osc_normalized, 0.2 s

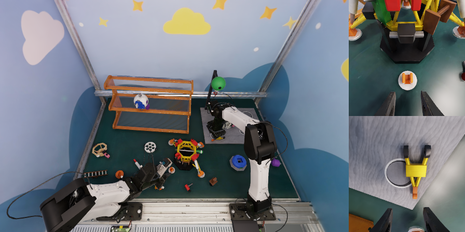R 397 -180 61, 5 0 -100, -91 -40 -5, 42. L 178 95 45, 53 -62 -59, -76 -65 -1, 37. Camera -138 74 882, 64 -2 -77, 0 -100 2

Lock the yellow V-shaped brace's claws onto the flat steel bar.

[0.000, 0.000, 0.000, 0.000, -0.006, 0.000, 0.10, 0.000, 0.000, 0.000, 0.000, 0.000, 0.000, 0.19]
